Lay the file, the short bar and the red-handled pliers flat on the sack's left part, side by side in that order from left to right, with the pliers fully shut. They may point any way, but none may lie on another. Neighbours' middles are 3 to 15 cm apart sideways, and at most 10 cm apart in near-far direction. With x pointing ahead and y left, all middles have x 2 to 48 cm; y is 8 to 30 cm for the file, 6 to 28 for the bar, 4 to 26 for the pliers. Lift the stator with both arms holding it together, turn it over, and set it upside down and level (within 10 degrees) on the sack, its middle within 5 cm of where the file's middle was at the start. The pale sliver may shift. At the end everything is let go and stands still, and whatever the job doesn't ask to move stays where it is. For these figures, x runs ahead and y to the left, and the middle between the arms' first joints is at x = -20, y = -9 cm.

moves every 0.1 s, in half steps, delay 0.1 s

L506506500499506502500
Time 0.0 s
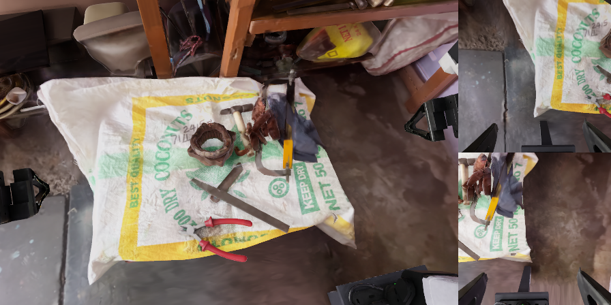C560 R589600321490589544598502518092 L418595288493588548599499516092

L510512501498510501500
L525524501496522505500
L537528503495536509500
L548536502494546513500
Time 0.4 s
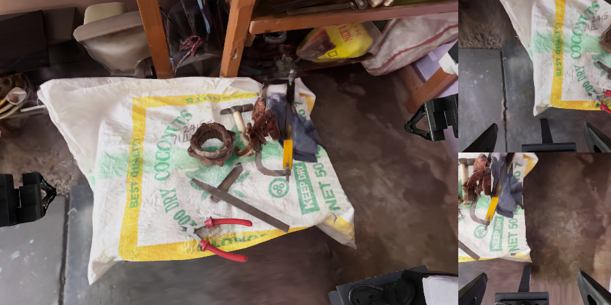C560 R589600321490589544598502518092 L420599288495589545599500511092

L549536502496550513500
L549538502496552513500
L549538502495552515500
L549538502495554515500
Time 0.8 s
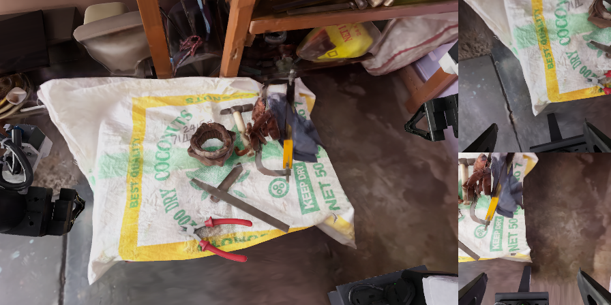C560 R589600321490589544598502518092 L428607288502592540599504487092

L549538502495554515500
L546540501495552515500
L546540501496552513500
L546540501496552513500
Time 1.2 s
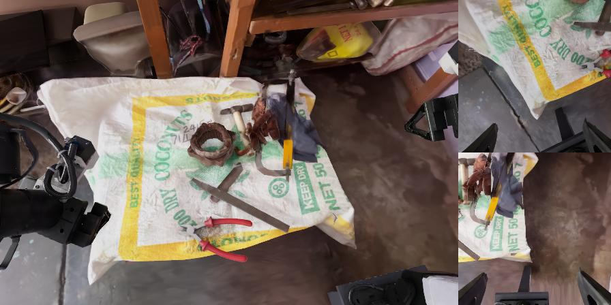C560 R589600321490589544598502518092 L437615288507594534592507461092

L548540502496552513500
L547544504493554515500
L547548504492554514500
L544550505492552514500
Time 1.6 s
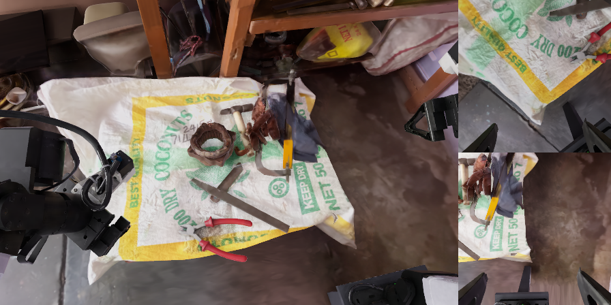C560 R589600321490589544598502518092 L446623288510596527575510435092

L545550503492552514500
L547550504492552514500
L547550504492552512500
L547552504492552512500
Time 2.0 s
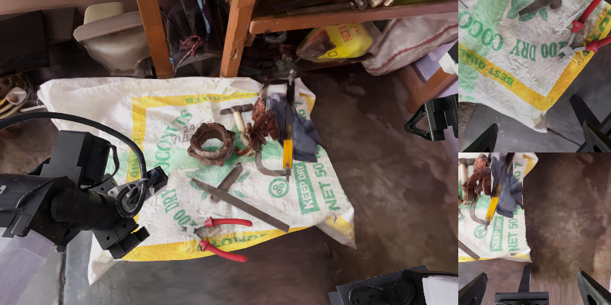C560 R589600321490589544598502518092 L454631287511597520558510419092

L547554504492552512500
L549554504490554512500
L549556502490554514500
L551556503490554512500
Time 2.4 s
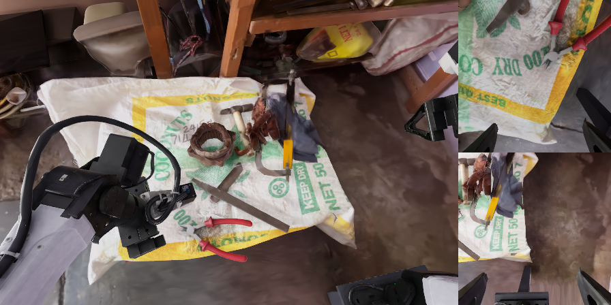C560 R589600321490589544598502518092 L462640287509599511534507406092

L551556503492552512500
L548552502492550512500
L542548500493546510500
L533538502493538508500
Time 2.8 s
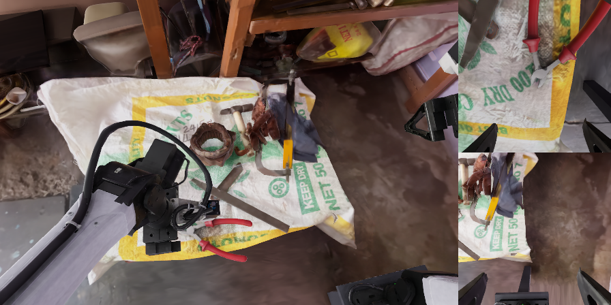C560 R589600321490589544598502518092 L470649287506600503508503400092

L528530504496532507500
L525524506498528506500
L524518509499526504500
L522512511499522502500
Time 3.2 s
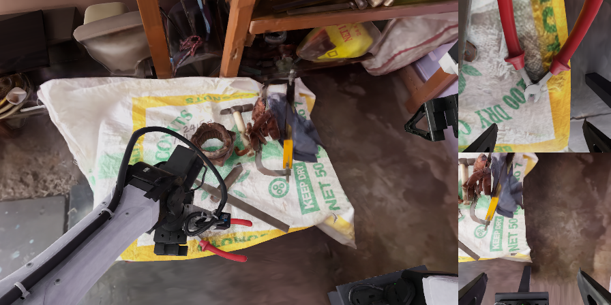C560 R589600321490589544598502518092 L474655286502600498493498400092

L521510513502520501500
L520502516504516499500
L520502516504514501500
L521504515502514501500
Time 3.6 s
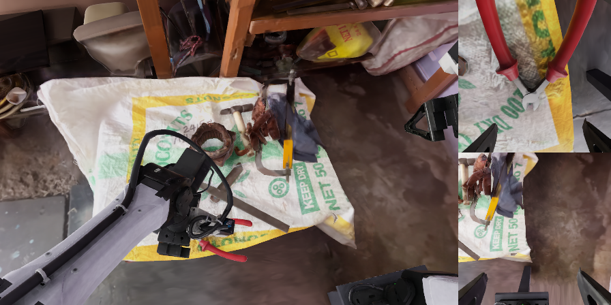C560 R589600321490589544598502518092 L475657285500600496486496401092

L524504518502516501500
L520498518504512499500
L518494518505510497500
L513492519507506498500
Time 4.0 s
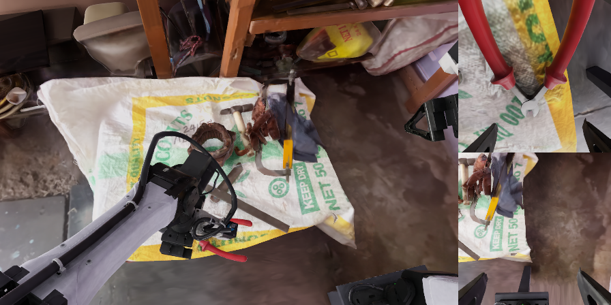C560 R589600321490589544598502518092 L476659285498600494481494402092

L513492519507506498500
L514492517505506497500
L514490517505506497500
L511492514505504497500
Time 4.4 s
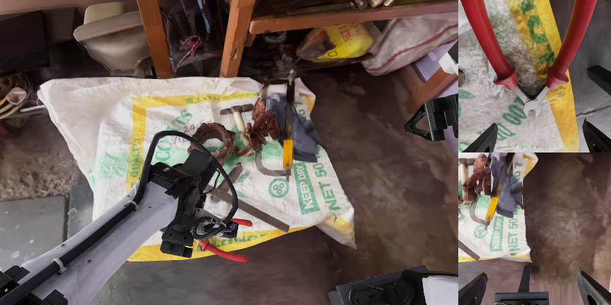C560 R589600321490589544598502518092 L477659286498600495480495402092

L506496508
L503500503
hold
hold
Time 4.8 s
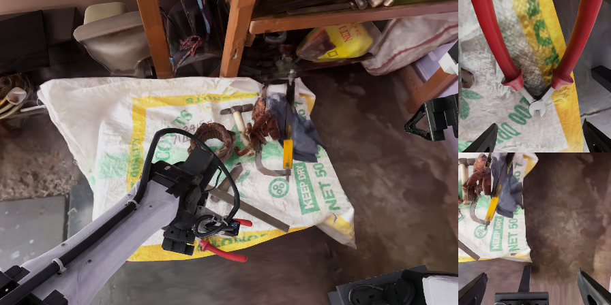C560 R589600321490589544598502518092 L478658287499600497478497402092

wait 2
L502504499
L502510499
L504520495498496499500
L503530490
L498542485495496503500
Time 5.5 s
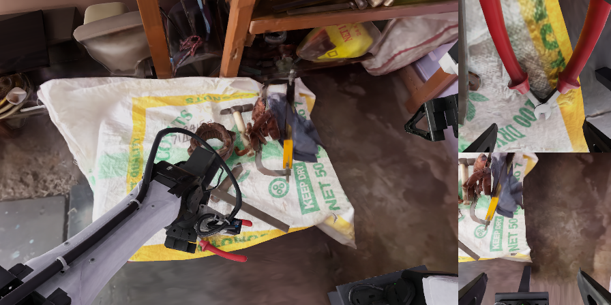C560 R589600321490589544598502518092 L480659289500600500478500403092

L494548479493496504500
L488548476491494503500
L487540475493494504500
L490534476493496504500
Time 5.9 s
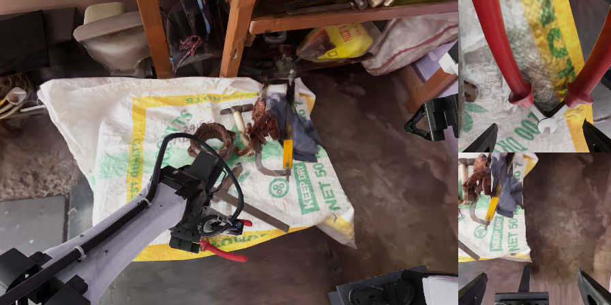C560 R589600321490589544598502518092 L481664289501600500478500402092

L494530479493496504500
L497530480493496504500
L496526480493496504500
L498522479493496504500
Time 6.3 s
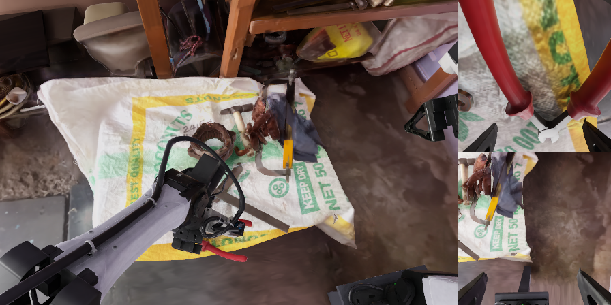C560 R589600321490589544598502518092 L482667289501600500478500403092

L499520481493496502500
L497518482495494503500
L494514484495494503500
L493512483493496502500
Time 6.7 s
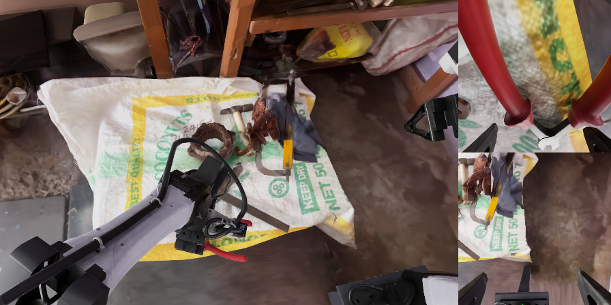C560 R589600321490589544598502518092 L483668289500600500478500403092

L491512483493496502500
L491512483495496503500
L491510483495496503500
L491510483495496503500
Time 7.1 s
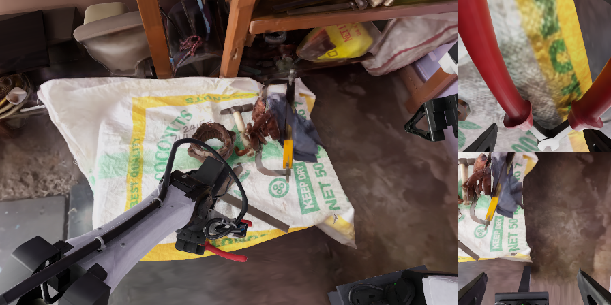C560 R589600321490589544598502518092 L483669289500600499478499402092

L495506488
L498502493
hold
hold
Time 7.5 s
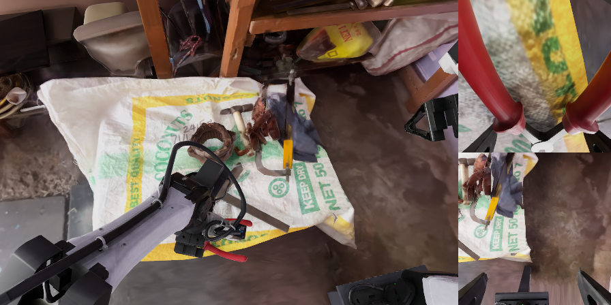C560 R589600321490589544598502518092 L482670287499600498480497402092

hold
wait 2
L500500500500500500460
L500500500500500500460
L500500500500500500460
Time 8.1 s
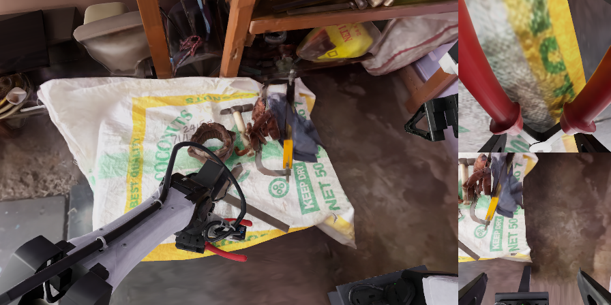C560 R589600321490589544598502518092 L482670287499600497480497402061

L503498503501500498460
L503498503501500498466
L503498503501500498472
L503498503501500498472
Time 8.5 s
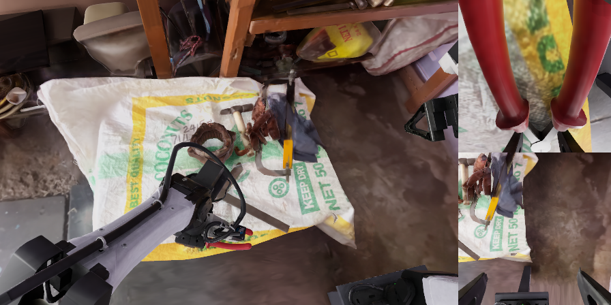C560 R589600321490589544598502518092 L481670287498600497480496402036

L503498503501500498472
L503498503
hold
L503498503
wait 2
L501496502
L501494502
L501470502
L503446503
L504424507
L507410517510500495490
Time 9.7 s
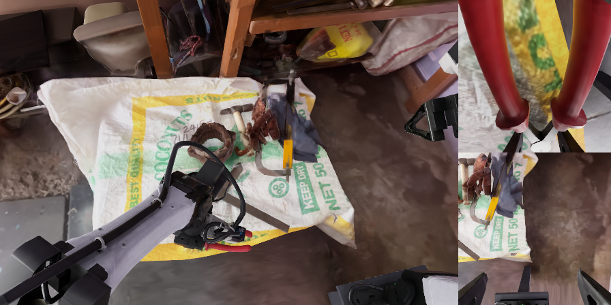C560 R589600321490589544598502518092 L481667285497600493480492402036

L509426519512500493490
L507448519512500493490
L503468511507500496490
L500474508507500498490
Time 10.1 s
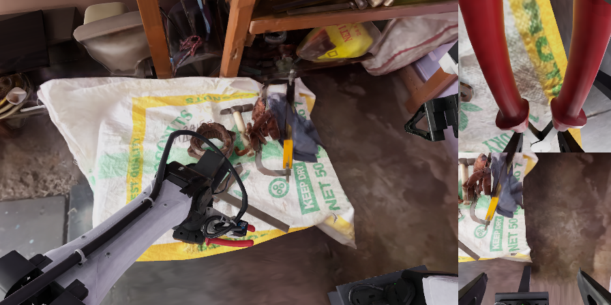C560 R589600321490589544598502518092 L482660286499600495480495402036

L502474509507500498490
L502474509507500498490
L502476509507500498490
L502482509507500498490
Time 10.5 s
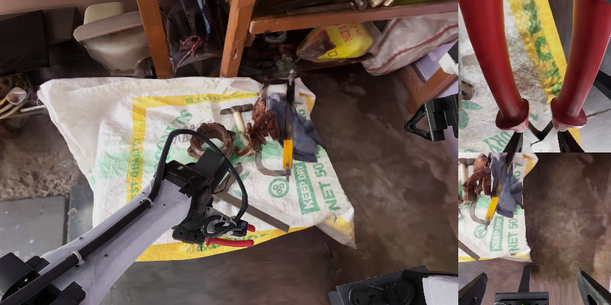C560 R589600321490589544598502518092 L482659286499600495480495402036

L498490506
hold
hold
hold
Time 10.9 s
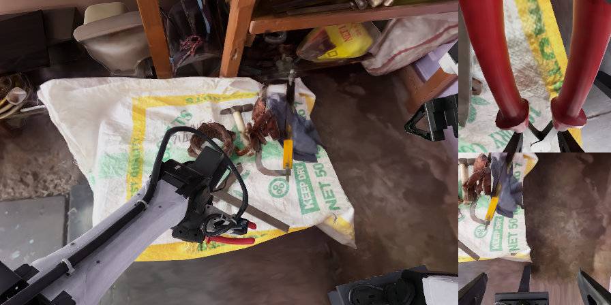C560 R589600321490589544598502518092 L482657287500600497480498402036

L495500503499494502490
L492498506499488502490
L486496511501472502490
L477496514501460502490
L470496516501448502490
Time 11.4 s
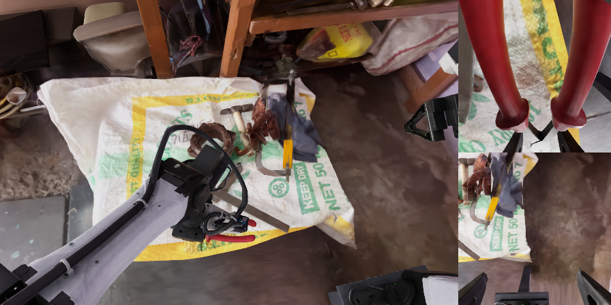C560 R589600321490589544598502518092 L482656288500600498486498401036

L468494517501444502490
L469492520503442503490
L471492521503442503490
L471492521503440503490
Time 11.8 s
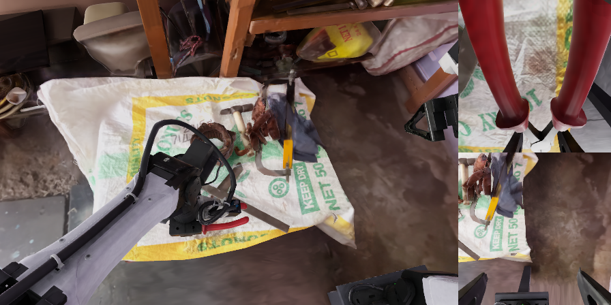C560 R589600321490589544598502518092 L478655291500600498511498401036

L469492520503440503490
L469494520503440503490
L467494519503440503490
L468494517501440504490
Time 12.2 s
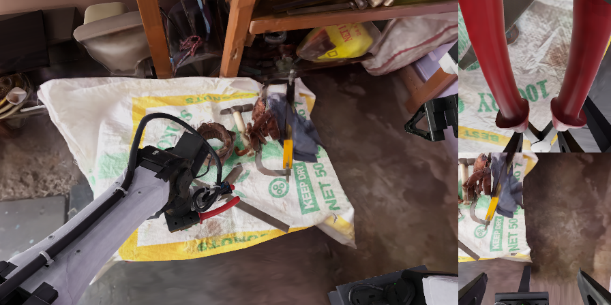C560 R589600321490589544598502518092 L474654294499600500538500408036

L468494517501440504490
L469496520503440505490
L469500520501440504490
L467502519501440504490
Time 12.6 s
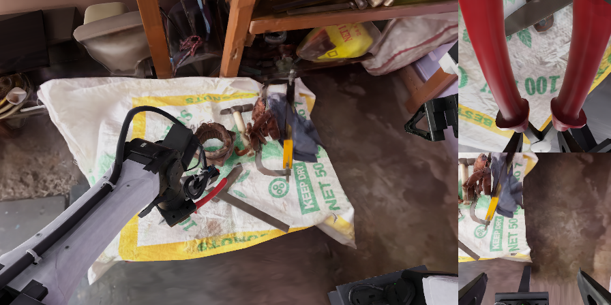C560 R589600321490589544598502518092 L471651297499600501562501422036

L465504521501440504490
L465508519498440506490
L466508517496440505490
L468516524496440505490
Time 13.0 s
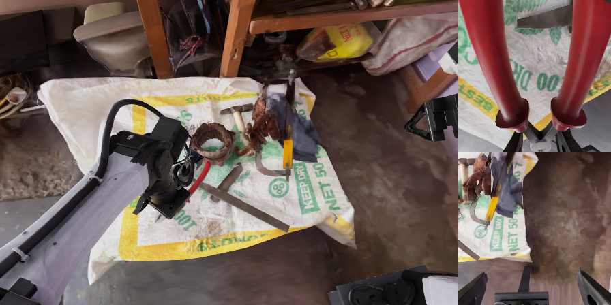C560 R589600321490589544598502518092 L466648300499600502582502442035

L466522530496438505490
L468536543496438507490
L469546553496440507490
L470556564496440507490
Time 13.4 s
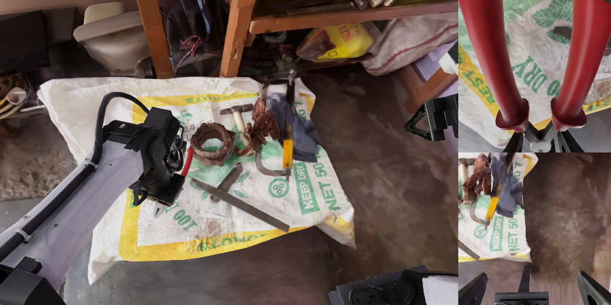C560 R589600321490589544598502518092 L463649306498600502595502468035

L470560566496440507490
L472560565498442508490
L475556557498450508490
L476548545498458506490
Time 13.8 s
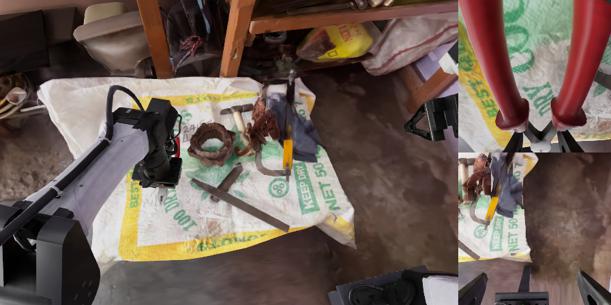C560 R589600321490589544598502518092 L460656317497600500600503495035

L480550534498468506490
L481550521498478506490
L485550516498484506490
L484548510496488507490
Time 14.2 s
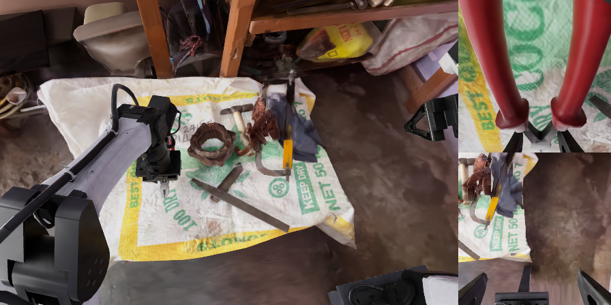C560 R589600321490589544598502518092 L458660322497600500600503509035

L483546507496488507490
L482548505496490507490
L482546503496492507490
L482548499494494507490
